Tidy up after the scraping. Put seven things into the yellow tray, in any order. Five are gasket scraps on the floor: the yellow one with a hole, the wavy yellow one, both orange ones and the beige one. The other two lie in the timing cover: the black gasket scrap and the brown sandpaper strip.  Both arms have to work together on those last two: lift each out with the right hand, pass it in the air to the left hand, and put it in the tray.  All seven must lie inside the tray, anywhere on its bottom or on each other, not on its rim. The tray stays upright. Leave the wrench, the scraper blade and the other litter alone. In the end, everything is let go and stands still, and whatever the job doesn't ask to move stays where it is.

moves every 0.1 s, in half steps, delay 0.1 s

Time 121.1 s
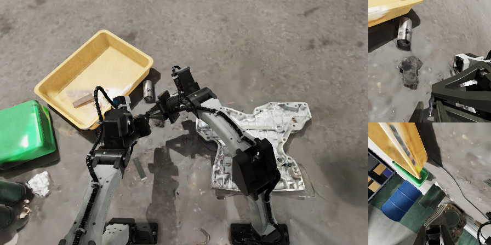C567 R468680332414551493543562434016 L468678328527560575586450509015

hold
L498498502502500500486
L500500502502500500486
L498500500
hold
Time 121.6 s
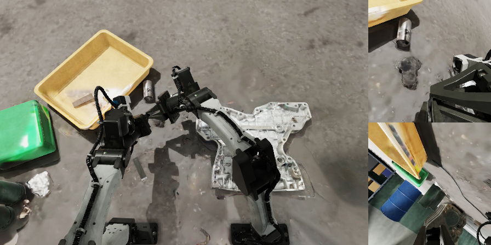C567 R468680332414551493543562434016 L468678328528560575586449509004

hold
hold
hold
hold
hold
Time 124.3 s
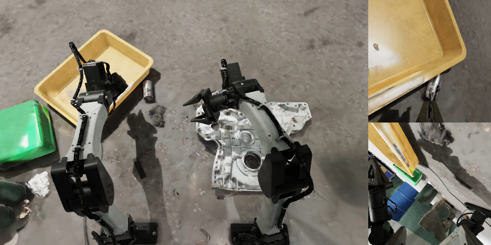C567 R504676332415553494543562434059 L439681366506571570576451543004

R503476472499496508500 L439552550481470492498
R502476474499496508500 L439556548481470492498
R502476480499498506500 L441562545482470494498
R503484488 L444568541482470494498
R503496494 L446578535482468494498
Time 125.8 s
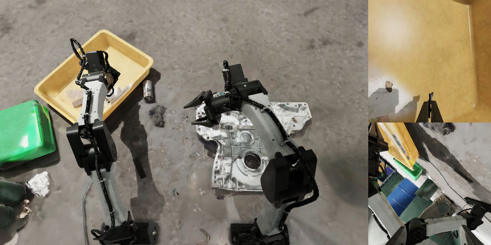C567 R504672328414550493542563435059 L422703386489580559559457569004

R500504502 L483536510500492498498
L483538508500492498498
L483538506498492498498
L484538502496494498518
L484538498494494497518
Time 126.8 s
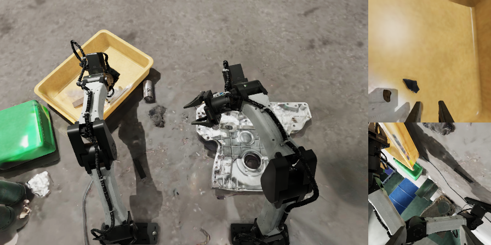C567 R504672328414550493542563435059 L420707387488579560558457569020

L496504500
L500490502
L502488502
L500488502
L502488502
L500488502
L502488502
L502490502
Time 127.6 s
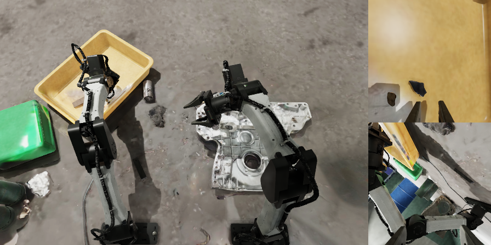C567 R504672328414550493542563435059 L420710387488580558556457571020

L502492500
L502494500
L502494500
L502494500
L502494500
L502494500
L502496500
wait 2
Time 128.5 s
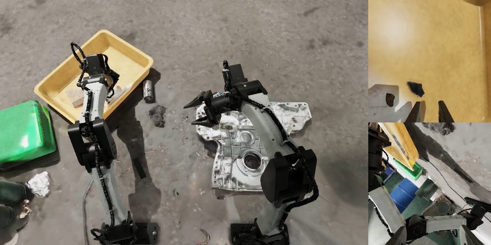C567 R504672328414550493542563434059 L420709387488580559556457571020

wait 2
L500474496
L500450496
L501416492500500500520
L504394484500500500520
L507384465498500500531
L511380447498500500521
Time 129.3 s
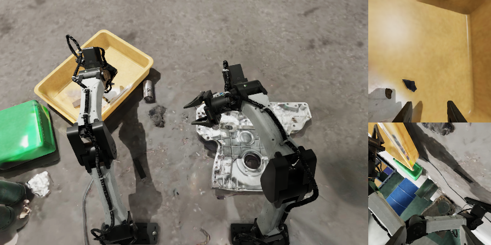C567 R504672328414550493542563434059 L419699388488580559556457571045

L514392439498500500511
L514410439
L511454453
L507496467492500499500
L504522480490500499500
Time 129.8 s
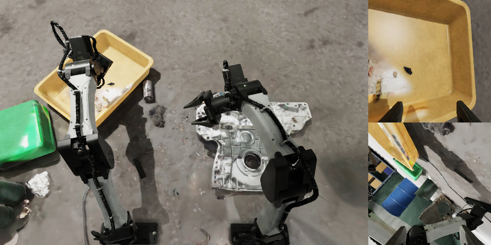C567 R504672328414550493542563434059 L421678380487577562556454569060

L504530484490500497500
L501524486492500497500
L503522488492500499500
L503514492
L502504496
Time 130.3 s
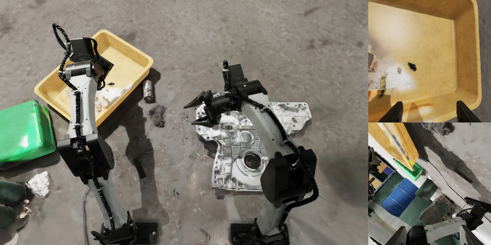C567 R504672328414550493542563434059 L421680378487580559556457571060

hold
hold
hold
hold
hold
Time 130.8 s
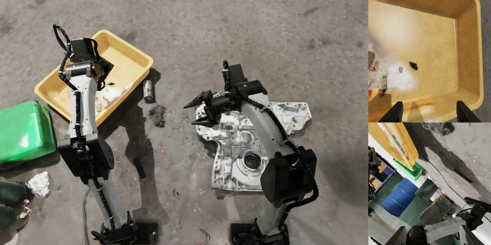C567 R504672328414550493542563434059 L421681378487580558556457571060

hold
hold
hold
hold
hold
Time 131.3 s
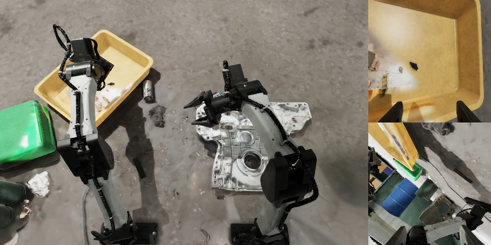C567 R504672328414550493542563434059 L421681378487580558556458571060

hold
hold
hold
hold
hold
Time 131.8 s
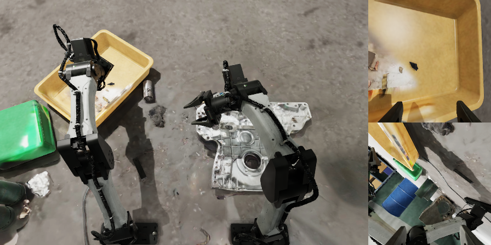C567 R504672328414550493542563434059 L421681378487580558556458571060

done
